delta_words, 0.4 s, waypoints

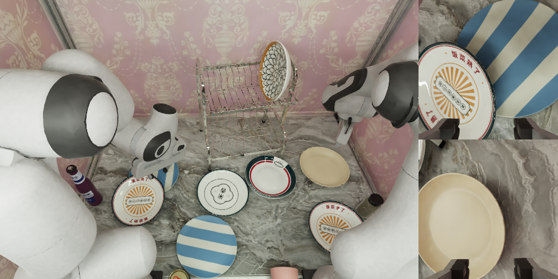R 520 775 641, -8 96 -26, 47 27 84, 40. L -191 767 485, -20 96 -17, 73 27 63, 48. Camera 871, -1 77 64, 100 1 0

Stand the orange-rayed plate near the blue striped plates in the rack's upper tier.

R left 4 down 18 away 4 tipaway 1 cw 2 tipleft 3 open 2 L open 1
